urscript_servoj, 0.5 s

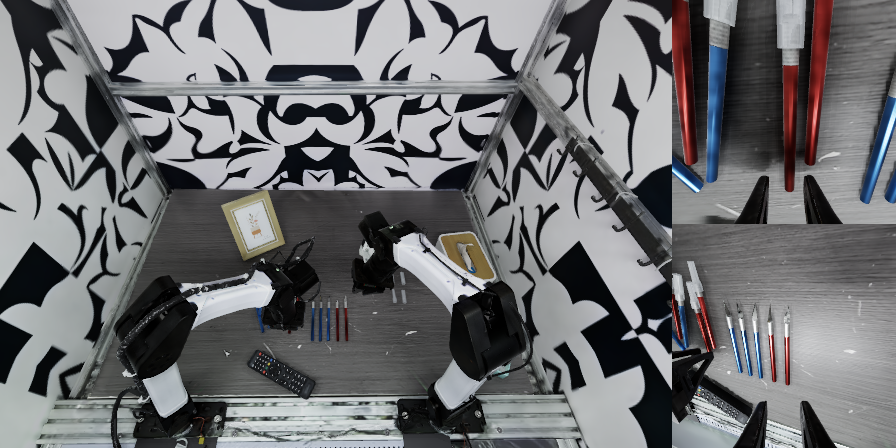R joints 25 95 76 -64 -18 27, 272 -123 121, -3 32 -95, -2 -95 -32, 23. L joints -48 104 66 -50 0 -43, 216 71 24, 1 -1 -100, -7 -100 1, 28. Camera -121 -45 885, 63 -2 -78, -2 -100 1
servoj([0.4414, 1.6619, 1.3221, -1.1121, -0.3068, 0.4666]) # right
rq_move(195) # right
servoj([-0.8312, 1.8118, 1.1526, -0.8733, -0.0023, -0.7510]) # left
rq_move(182) # left

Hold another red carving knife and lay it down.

servoj([0.4475, 1.6482, 1.3322, -1.1026, -0.3221, 0.4729]) # right
rq_move(194) # right
servoj([-0.8312, 1.8605, 1.1194, -0.8065, -0.0007, -0.7425]) # left
rq_move(180) # left
